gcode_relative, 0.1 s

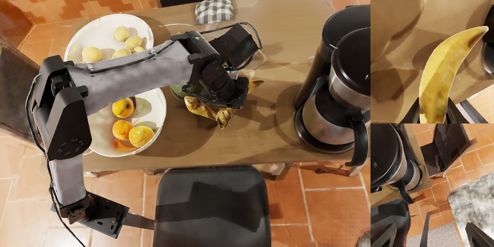R 282 -354 324, 49 0 -87, 2 -100 1, 92. L 363 11 91, 17 -25 -95, 1 -97 26, 29. Camera 45 -75 689, 35 29 -89, 33 -93 -17

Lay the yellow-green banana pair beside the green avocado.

T2 G91 G1 X2.4 Y-2.3 Z1.4 A-1.0 B-0.5 C-0.2 S26.4
